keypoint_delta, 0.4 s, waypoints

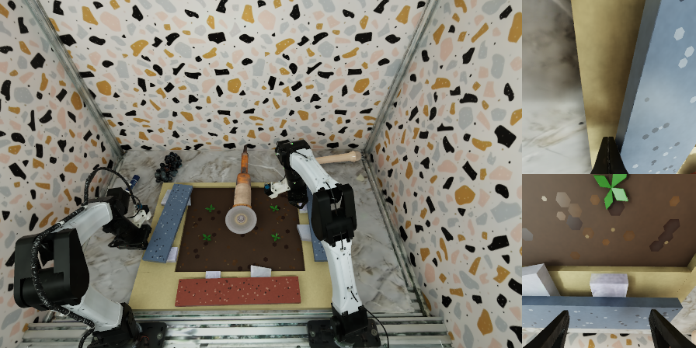R 146 803 550, 23 97 -2, 0 2 100, 73. L -382 842 378, 20 98 1, 98 -20 0, 0. Camera 897, 1 77 64, 100 -1 0

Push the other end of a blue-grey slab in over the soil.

R500500500500500496500500505 L519496498508498497508499497
